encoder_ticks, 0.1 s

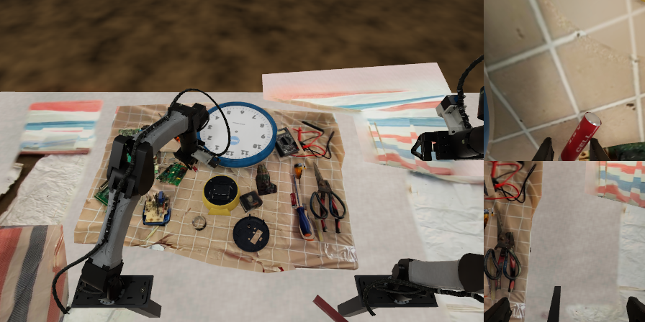R joints -12 76 98 -84 -5 -12, 270 -440 312, 47 0 -88, 3 -100 2, 93. L joints -24 143 123 -75 0 94, 425 216 14, -6 3 -100, -89 46 7, 30. Camera -146 42 876, 56 -1 -83, 0 -100 1
1912,2914,3166,1087,1986,1908,93,1780,3671,3450,1199,2044,3116,30

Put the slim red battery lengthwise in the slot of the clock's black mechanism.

1912,2914,3166,1087,1986,1908,93,1778,3661,3439,1232,2048,3109,30
